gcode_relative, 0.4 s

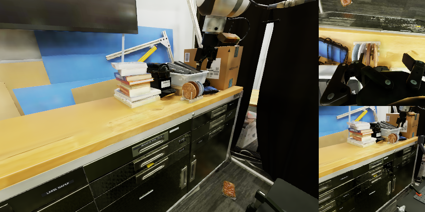R 600 -222 541, 18 2 -98, -10 99 0, 88. Camera 158 338 626, 78 -50 -38, -55 -83 -4

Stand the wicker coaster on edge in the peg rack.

M2
